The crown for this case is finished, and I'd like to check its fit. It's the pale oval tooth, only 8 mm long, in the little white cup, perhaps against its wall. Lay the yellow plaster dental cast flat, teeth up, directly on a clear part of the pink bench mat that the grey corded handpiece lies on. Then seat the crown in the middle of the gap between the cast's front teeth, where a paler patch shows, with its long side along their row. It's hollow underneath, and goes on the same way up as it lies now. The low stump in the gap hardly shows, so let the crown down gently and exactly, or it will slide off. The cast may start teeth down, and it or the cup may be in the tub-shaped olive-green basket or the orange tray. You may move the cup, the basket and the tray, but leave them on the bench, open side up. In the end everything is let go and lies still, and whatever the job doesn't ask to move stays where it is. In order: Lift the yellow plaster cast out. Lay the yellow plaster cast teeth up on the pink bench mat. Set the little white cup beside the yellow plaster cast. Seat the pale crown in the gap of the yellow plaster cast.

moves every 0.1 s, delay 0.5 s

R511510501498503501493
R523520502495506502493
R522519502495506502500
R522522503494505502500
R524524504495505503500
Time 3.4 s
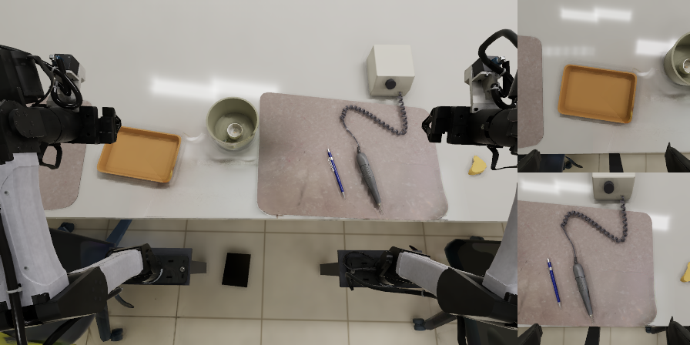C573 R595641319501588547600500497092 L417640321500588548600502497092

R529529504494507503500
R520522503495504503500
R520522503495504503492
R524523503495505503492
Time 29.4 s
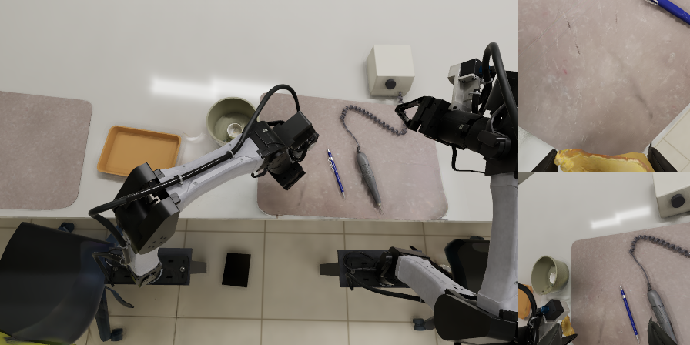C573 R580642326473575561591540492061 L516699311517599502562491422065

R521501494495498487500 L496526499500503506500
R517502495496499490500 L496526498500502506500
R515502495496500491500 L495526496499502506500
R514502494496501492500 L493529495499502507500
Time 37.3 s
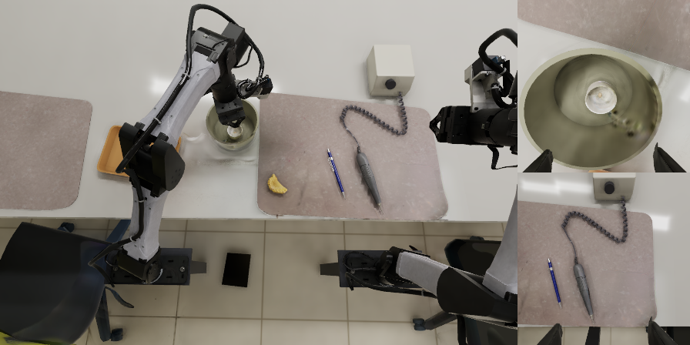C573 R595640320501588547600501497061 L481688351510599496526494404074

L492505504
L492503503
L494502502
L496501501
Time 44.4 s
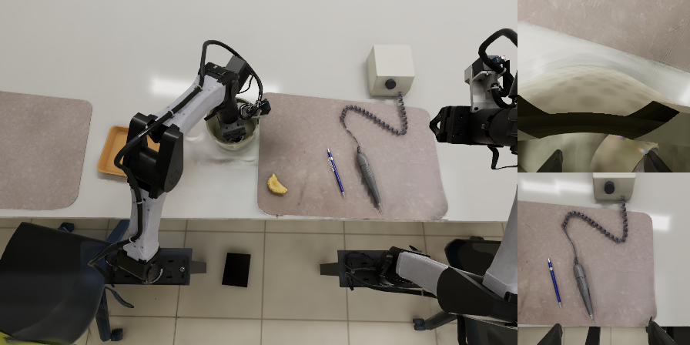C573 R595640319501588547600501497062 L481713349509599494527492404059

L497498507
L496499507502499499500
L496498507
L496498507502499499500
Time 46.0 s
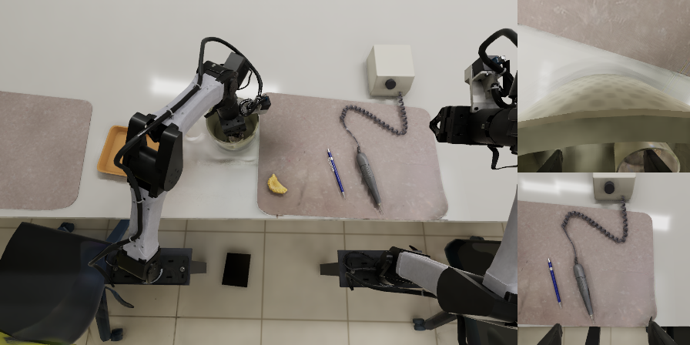C573 R595640319501588547600501497062 L481713353511599499528496404059

hold
hold
hold
L499499501501500500494
L498499503501499500494
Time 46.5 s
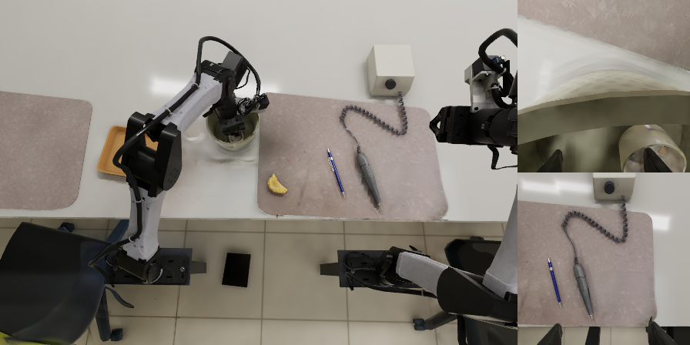C573 R595640319501588547600501497062 L480713354511599499529496404059

L497499503501499500491
L496499504501499500493
L496499504501499500491
L497499504502499499493
L497499505502499499491
L496499503501499500493
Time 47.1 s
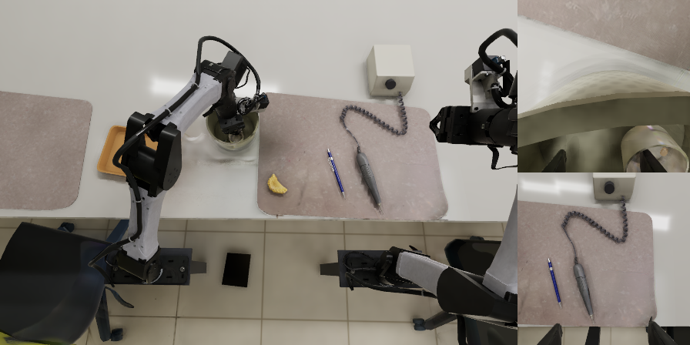C573 R595640319501588547600501497062 L480713355512599500530496405048

L496499501500499500491
L496499502501499500493
L496499503501499500491
L496499503501499500494
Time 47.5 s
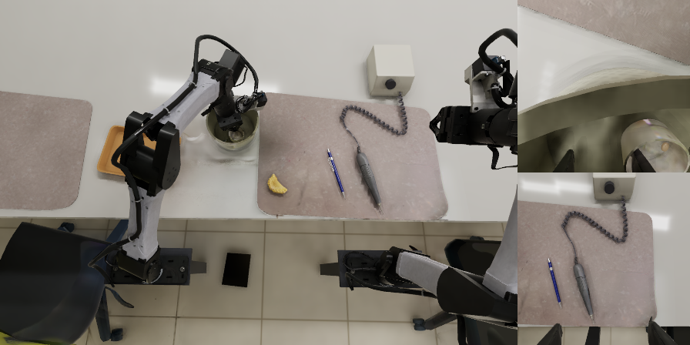C573 R595640319501588547600501497062 L479713357513599502531498405036

L497499501
L498499501
hold
hold
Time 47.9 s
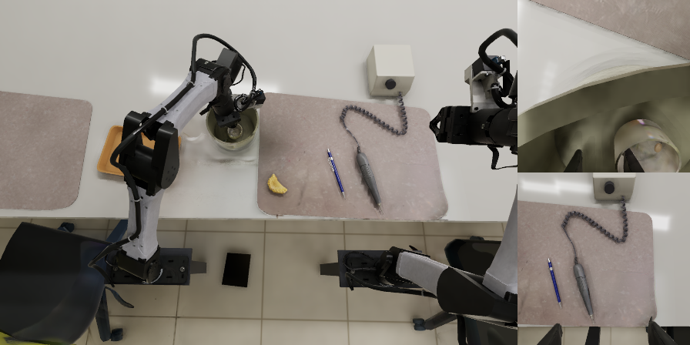C573 R595640319501588547600501497062 L478713358513599503532499405025

L500497496499500499500
L502494492497500498500
L502489493498500497500
L502483495500500497500
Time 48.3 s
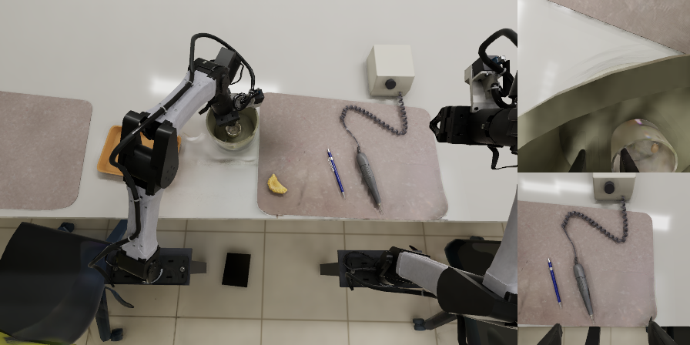C573 R595640319501588547600501497062 L478713358513599503532499405023

L502482497
L501481498
L501477498503500498500
L501473498503500498500
L502468496504500497500
L502465496504500496500
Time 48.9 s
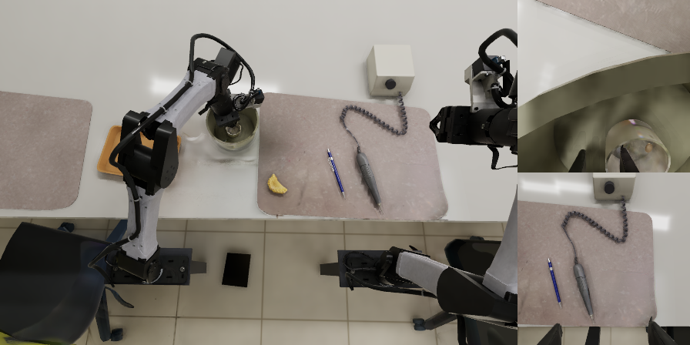C573 R595640319501588547600501497062 L478713357515599501532496405023

L503469491502499501540
L504476487500498506540
L505486490500498508522
L507492495502498507500
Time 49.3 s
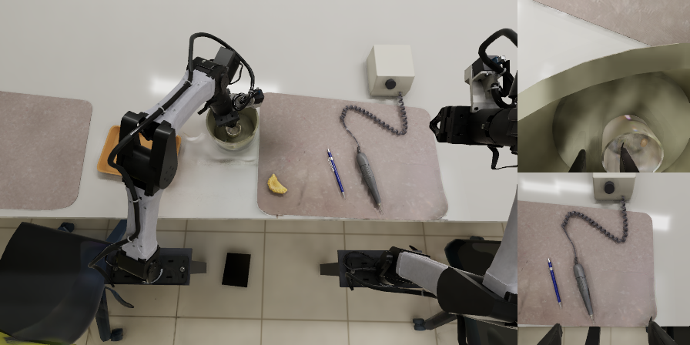C573 R595640319501588547600501497062 L478711356515599501532496405023

L506497497502498507500
L502498497502498506500
L501501499501498504500
L501504498501498504500
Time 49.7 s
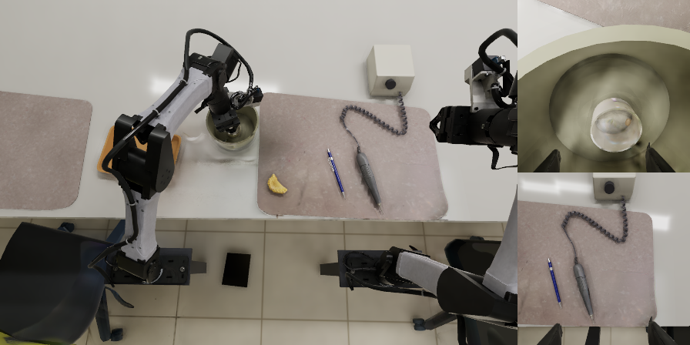C573 R595640319501588547600501497062 L478706353513599499533495406064

L501507497500499503500
L501510497500499503500
L501510495499499503500
L500509493498499504500
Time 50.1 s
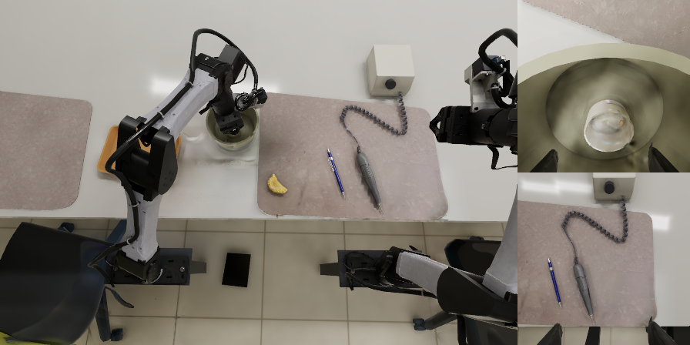C573 R595640319501588547600501497062 L479706353510600500534497406066

L500508493498499504500
L500508493498499504500
L500508493498500504500
L500508493498500504500
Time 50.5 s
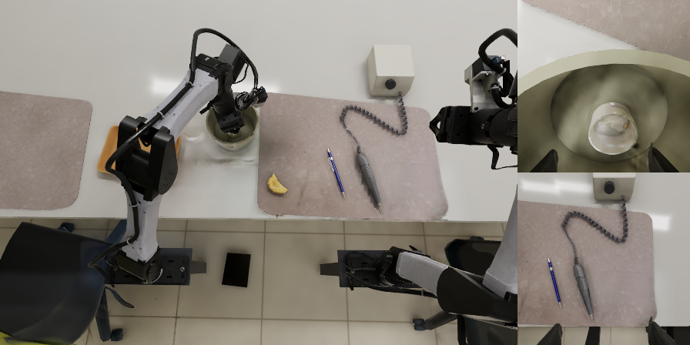C573 R595640319501588547600501497062 L479706354510599502534498406066

L500508494498500503500
L499507495
L498505497
L499502499
hold
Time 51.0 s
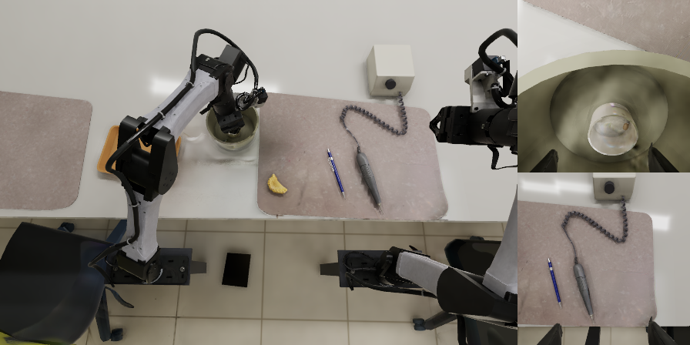C573 R595640319501588547600501497062 L479706353509600502534499406066

hold
hold
hold
L502502500
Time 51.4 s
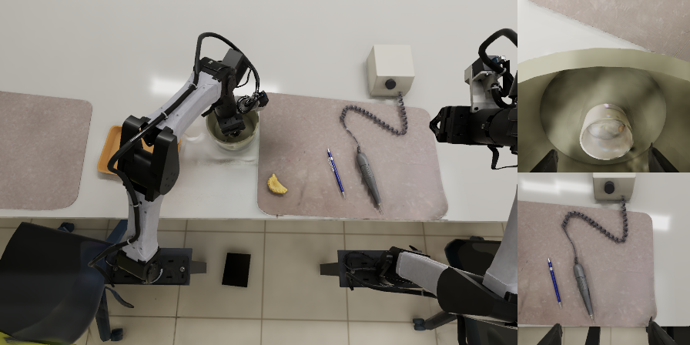C573 R595640319501588547600501497062 L479708352507600501535498406066

L503505500
L504508499
L504510499501501500500
L503508499
L501507500
L501507501500500500500
L500509501499500500500
L500511501
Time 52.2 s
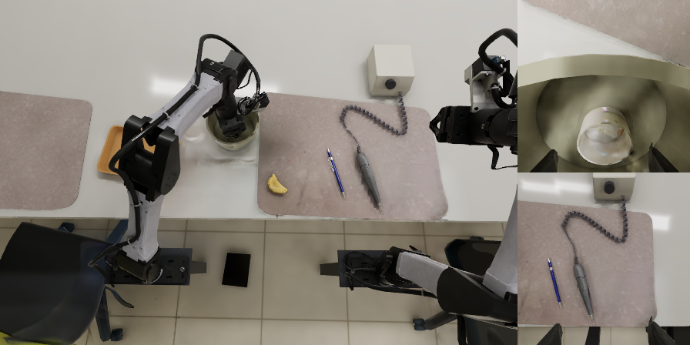C573 R595640319501588547600501497062 L480710351507600500534498406066

L501507502
L501503502
L501501502
L501501502
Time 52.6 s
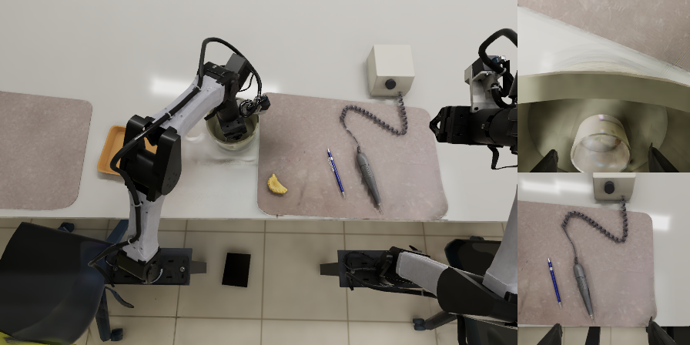C573 R595640319501588547600501497062 L480713351506600499534497406066

L501501502
L501501502
hold
hold
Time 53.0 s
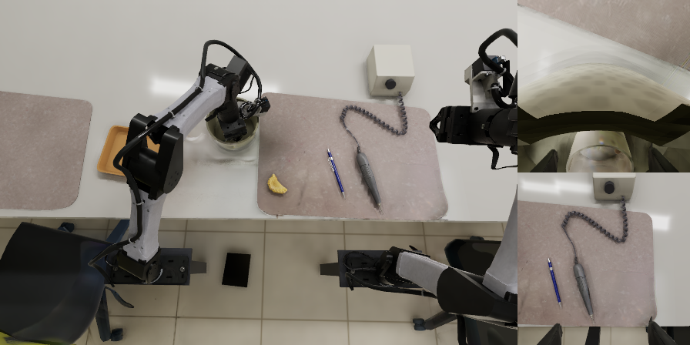C573 R595640319501588547600501497062 L480714351506600499534497406066

hold
hold
hold
L500500500500500500495
L500499500500500500495
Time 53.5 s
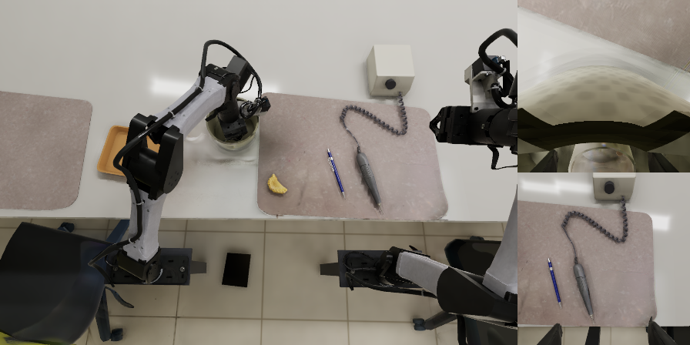C573 R595640319501588547600501497062 L480714351506600500534498406066

L500499500500500500495
L500499500500500500495
L500500500500500500495
L500499500500500500495
L500499500500500500495
L500499500500500500495
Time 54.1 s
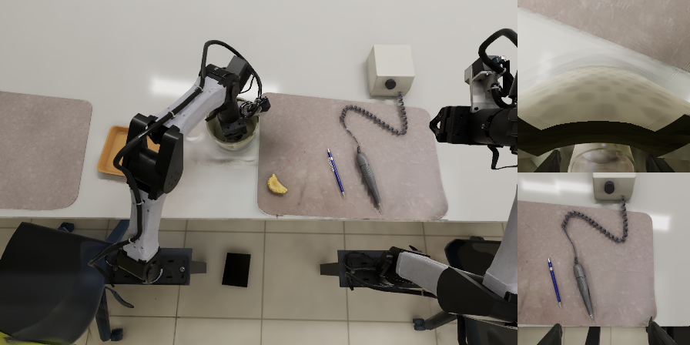C573 R595640319501588547600501497062 L480714351506600500534498406060

L500499500500500500495
L500500500500500500495
L500500500500500500495
L500500500500500500495
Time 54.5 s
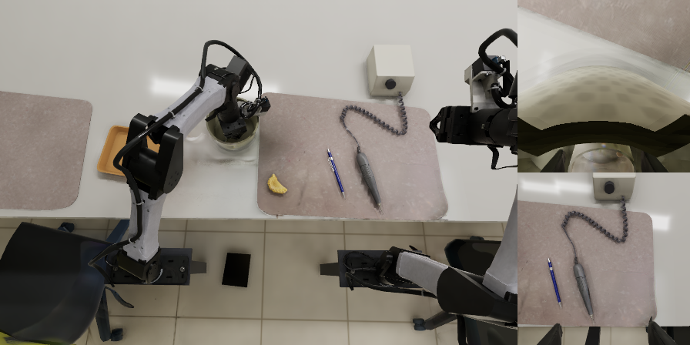C573 R595640319501588547600501497062 L480714351506600500534498406053

hold
hold
hold
hold
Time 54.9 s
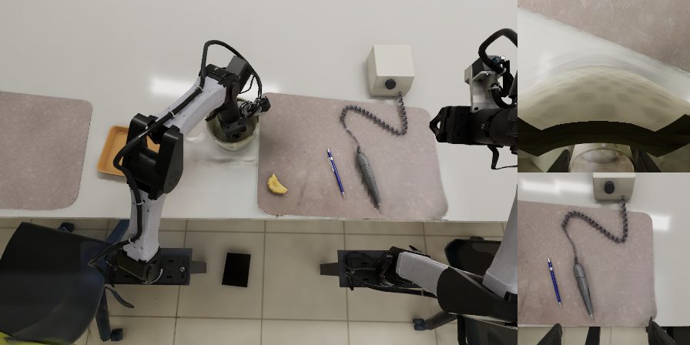C573 R595640319501588547600501497062 L480714351506600500534498406046

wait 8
L501491502502500499500
L501483504503500498500
L501483502503500499500
L500482501503500499500
L501479502504500498500
L500476502504500498500
L500469502505500498500
L501462503507500497500
L501450505506500497500
L500441505504500498500
L505437508504497498500
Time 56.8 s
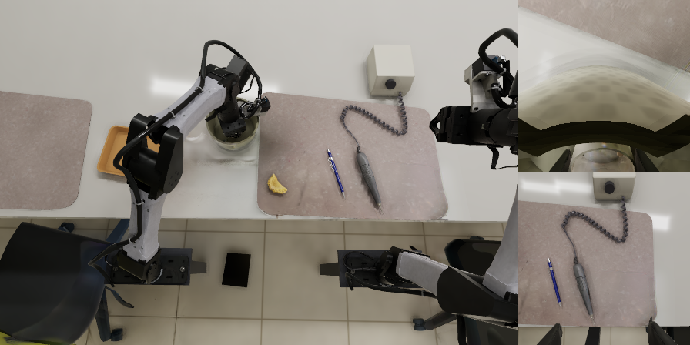C573 R595640319501588547600501497062 L480714351506600499534497406045

L509438508505494498500
L516457501505487498500
L523478494504481499500
L526490485502476500500
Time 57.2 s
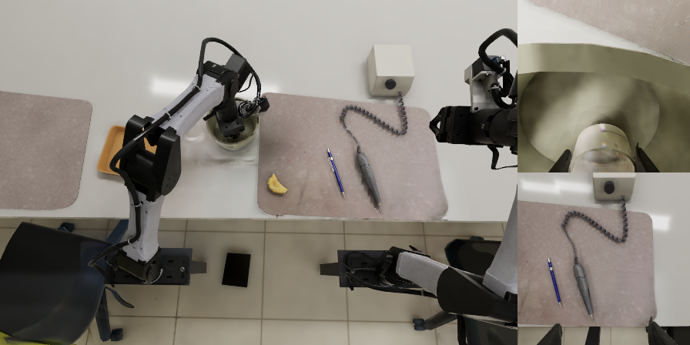C573 R595640319501588547600501497062 L479704349504600496534495406045

L526490482502473500500
L523489483502471500500
L522485484504470500500
L522482485505469499500
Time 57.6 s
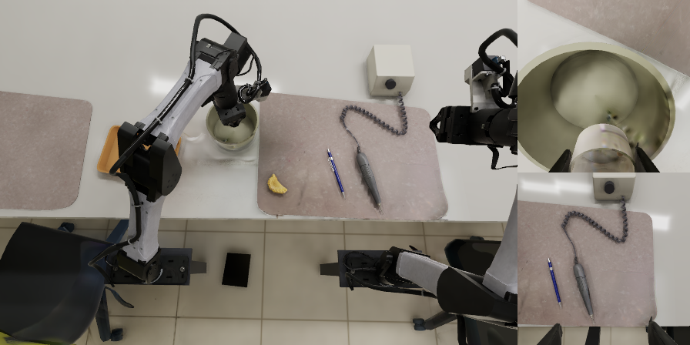C573 R595640319501588547600501497062 L484693348506600498544496411045

L522481484505469499500
L522479485506469499500
L522479485506469499500
L522480485506469499500
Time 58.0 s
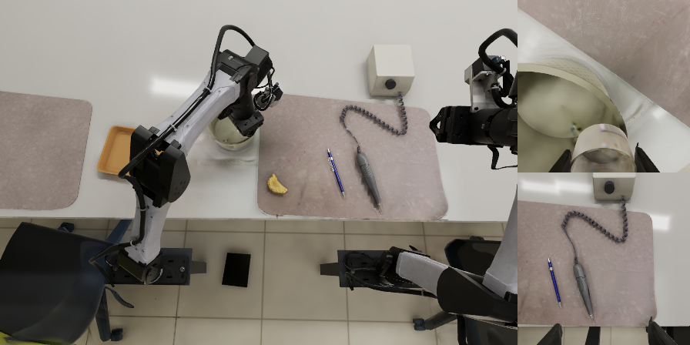C573 R595640319501588547600501497062 L493696341504600496565495425045

L522481485506468499500
L522482486506468499500
L522484487506468499500
L523488488506469499500
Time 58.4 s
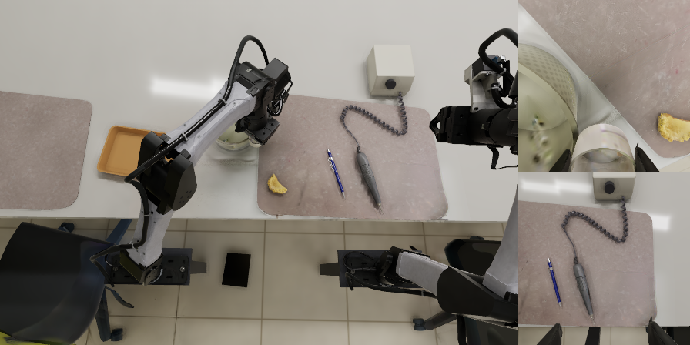C573 R595640319501588547600501497062 L500695335503600497582496442045

L524492489506469499500
L525496489506469499500
L525500489505469500500
L526505490505469500500
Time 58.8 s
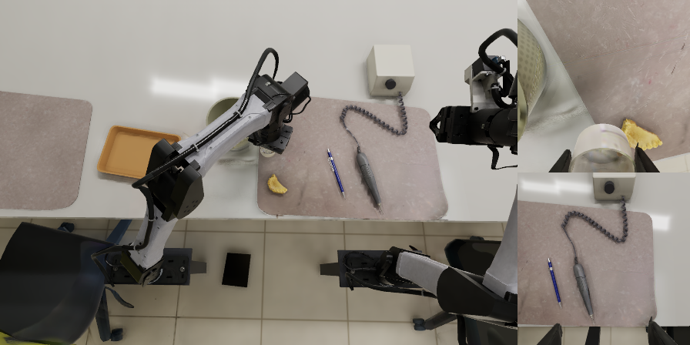C573 R595640319501588547600501497062 L508695327501600499596499471045

L525507490504469500500
L525507489504469500500
L526505490505468500500
L526505489505469500500
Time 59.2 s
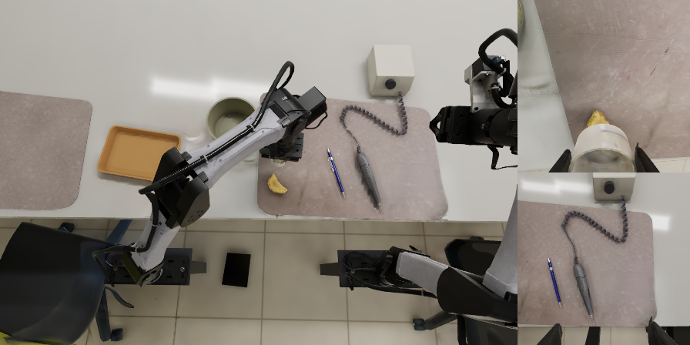C573 R595640319501588547600501497062 L515695321501600501600500495045

L525506488504469500500
L520508490504473501500
L516510494504477501500
L509506499504484501500
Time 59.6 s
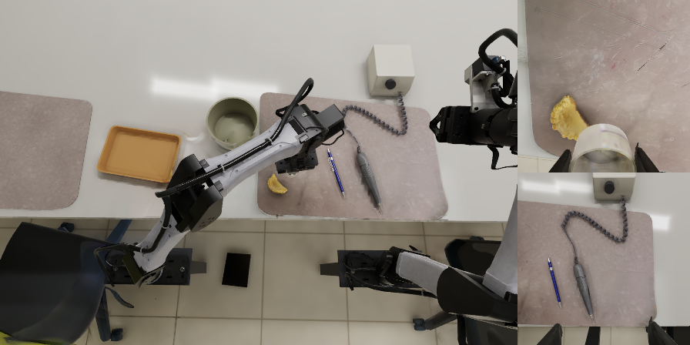C573 R595640319501588547600501497062 L523700315499600501597501523045

L504507503504490500500
L503506506504494500500
L500509505503497501500
L498510503503498501500
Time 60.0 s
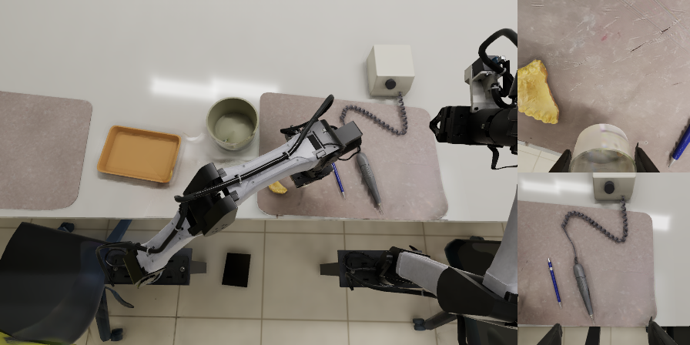C573 R595640319501588547600501497062 L530704309498600502589501546045

L497512503503499502500
L496509502502499502500
L498506504503499501500
L498507503503499501500
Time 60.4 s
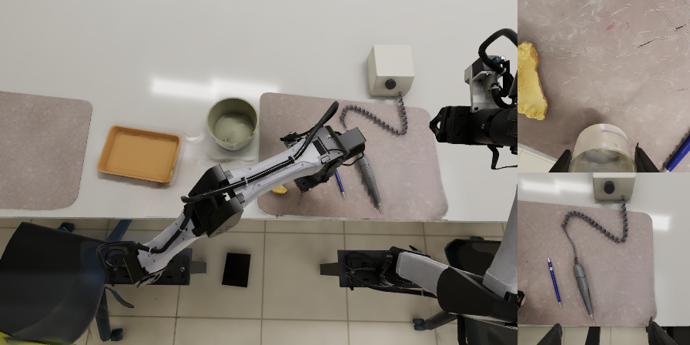C573 R595640319501588547600501497062 L532706309498600502585500553045

L498504503503499502500
L498500503503500502500
L498499503503500501500
L499499503503500501500
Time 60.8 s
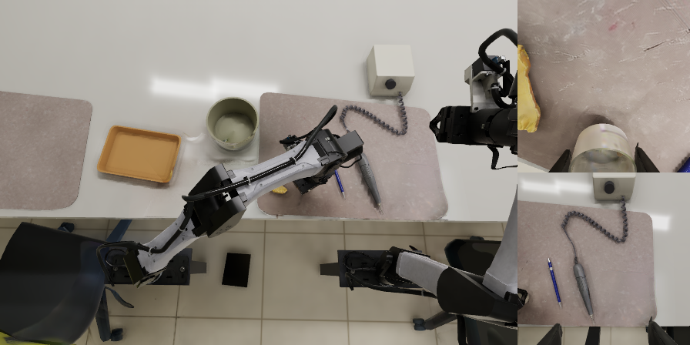C573 R595640319501588547600501497062 L531711309498600502584501554045

L498499503503500501500
L499498503503500501500
L499498503
L500498502
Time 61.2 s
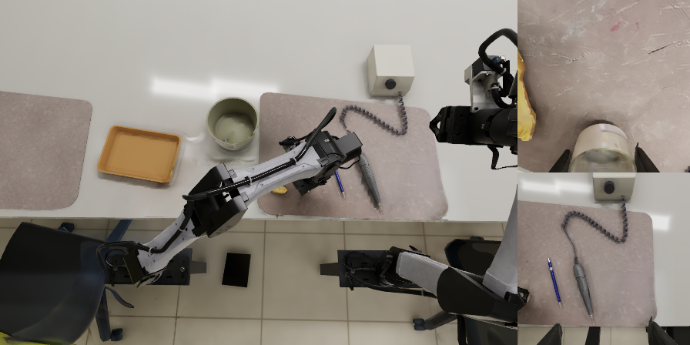C573 R595640319501588547600501497062 L531712309497600502584501554045

L500498501
L501498500
L501498500
L501498500
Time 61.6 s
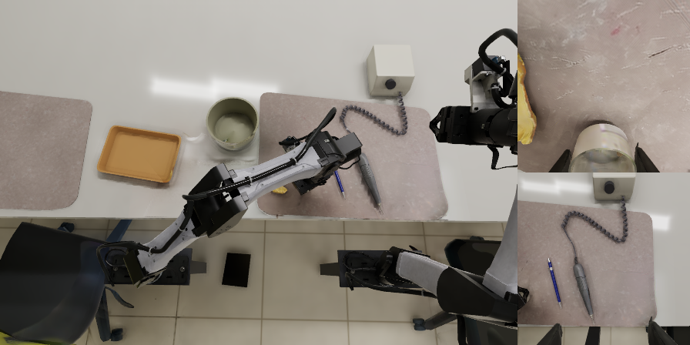C573 R595640319501588547600501497062 L531712309496600503584501554045

L500498500
L500498500
hold
hold
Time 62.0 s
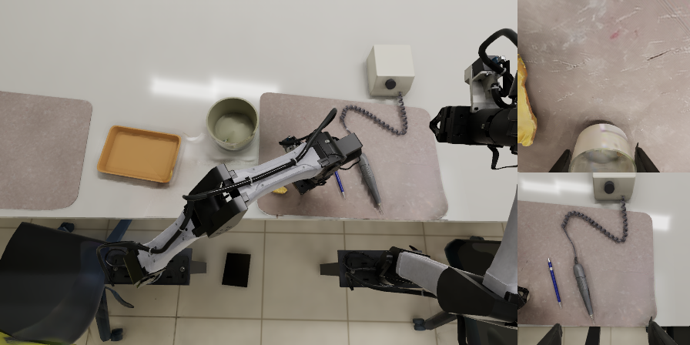C573 R595640319501588547600501497062 L530713309496600504584501554045

L500498500
L500498500
L501497500
L501497500
L501497501
L501497501
L501497500
L501497500
L501497500
L501497501
L501498501
L501499501
L501501501
L501502500
L501504500
L500505500
L499506499
L498507499
L497506499
L497506499
L497506498
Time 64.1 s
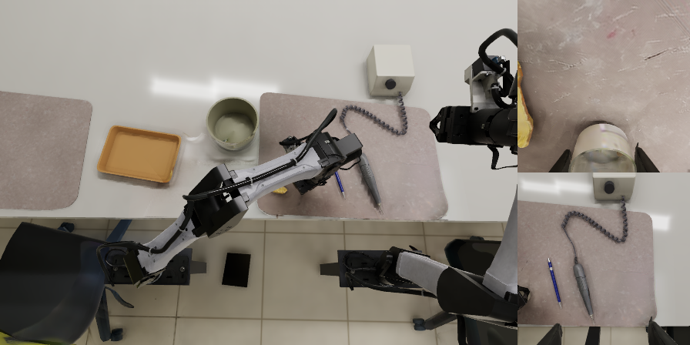C573 R595640319501588547600501497062 L531713310497600505584500554045

L498504499
L498504499
L498504499
L498504499
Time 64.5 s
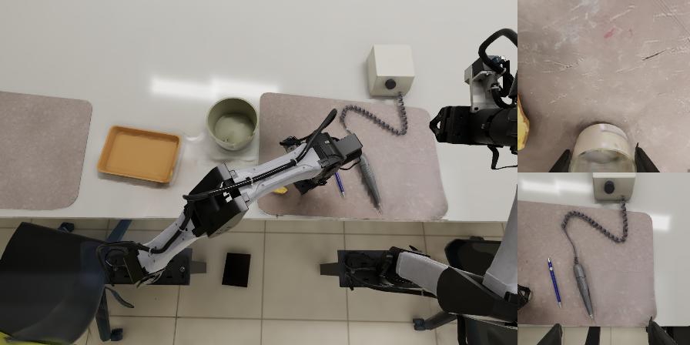C573 R595640319501588547600501497062 L531713310497600505584500554045

L499502499
L499502499
L499502499
L499502499
L499502499
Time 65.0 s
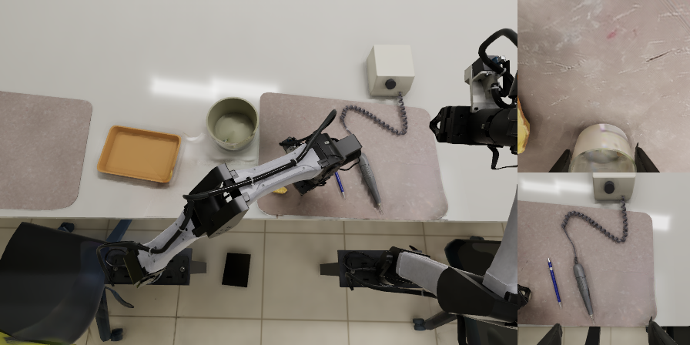C573 R595640319501588547600501497062 L531714310497600505584500554045

L499502499
hold
hold
hold
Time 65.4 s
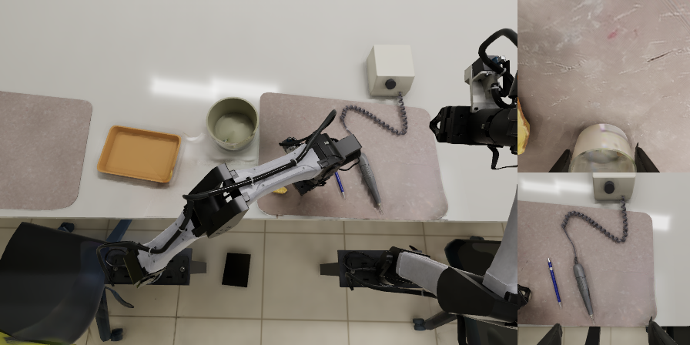C573 R595640319501588547600501497062 L531714310497600505584500554045

L500500500
hold
hold
hold
L501500501500500499520
L502500501500500499520
L501500500500500500511
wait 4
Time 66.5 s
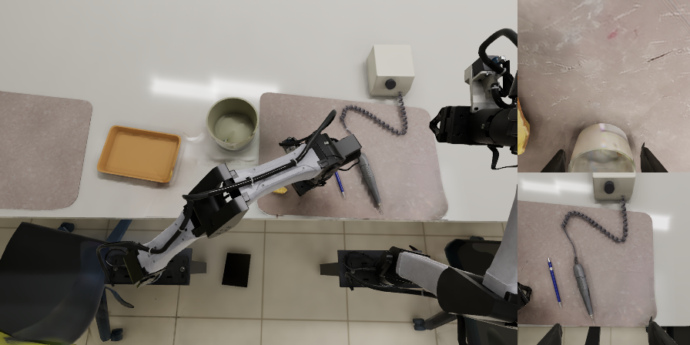C573 R595640319501588547600501497062 L531714310497600505584500554064

hold
L503491502502500497500
L504483503503500496500
L501482501502500497500
L500482500502500497500
L501479500502500497500
L500478500502500497500
L500474500502500496500
L501468500503500495500
R489511496499497500493 L496462501502499497500
R479521493498494499493 L491460501501497499500
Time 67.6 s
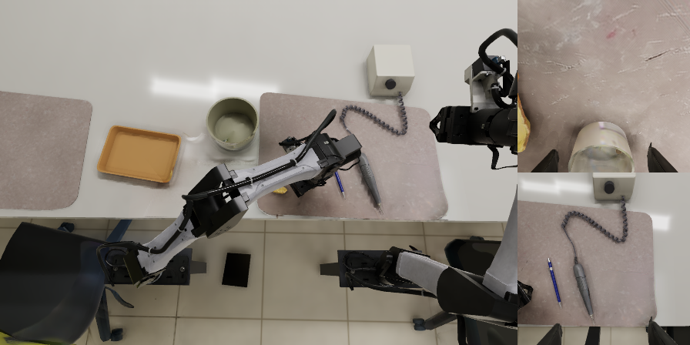C573 R595640319501588547600501497062 L531713310498600505584499554065

R480519492498494499500 L494467503501497499500
R478518491499494499495 L487468505503494496500
R475521492499494499495 L477468506505491495500
R470528489497493499500 L464467506505488496500
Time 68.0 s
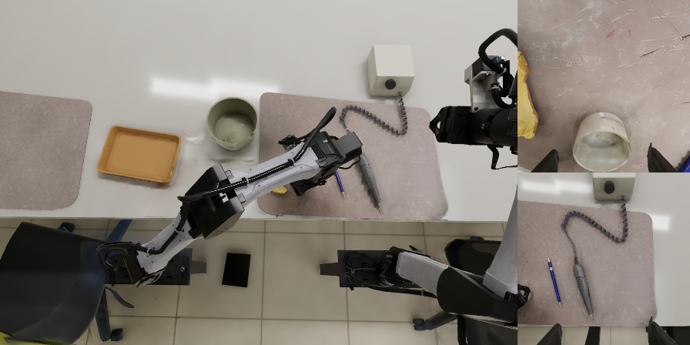C573 R593643319500589546600501498057 L530707309497600505584500554065

R479520492498496499500 L471473508505490497500
R480520492498496499500 L468478508505489497500
R477522492499495499500 L463482507505488498500
R471527489498493499500 L455479507505486498500
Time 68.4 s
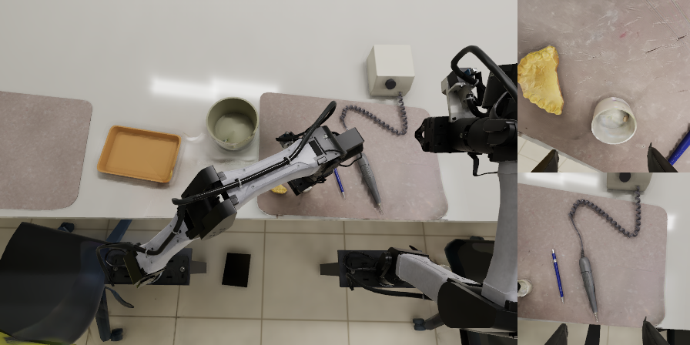C573 R586649317497590543600500506051 L526701308497600505582499557065

R480520491498496499500 L465479508506488498500
R480520491498496499492 L465479508507488497500
R477522492499496499492 L462482507506488498500
R472528489498494499500 L454480507506486498500
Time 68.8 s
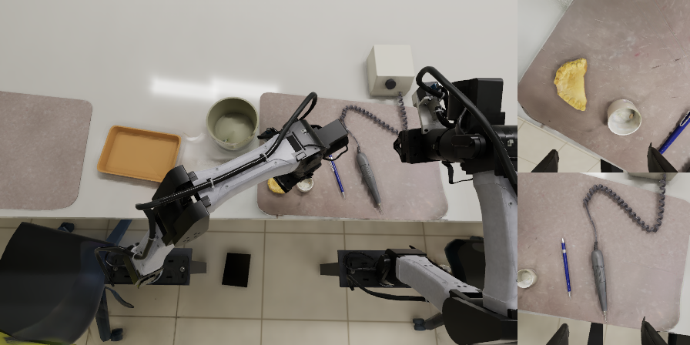C573 R578658315495592540599499514051 L517694309501600507576494565065

R480520491498496499500 L465482508506489498500
R481521491498496499495 L465482506506489498500
R477523492499495499495 L462484505506488499500
R472529489497494499500 L455482506506486499500
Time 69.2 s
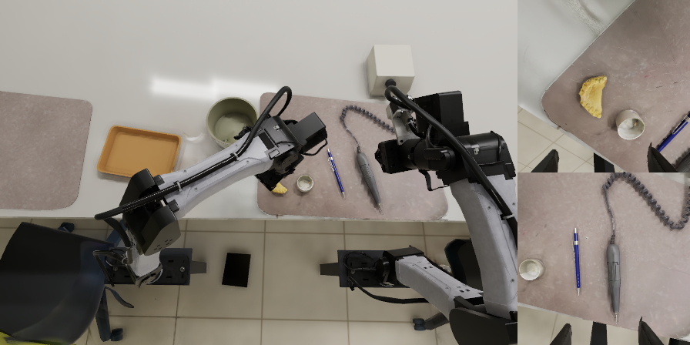C573 R570666313493593536598499522044 L507687310504599511568489573065

R480521491497496499500 L464484507505489499500
R481523492497496499495 L464485506505489499500
R477527492497495498495 L460487503504488499500
R472532489496494498500 L453484503505486499500
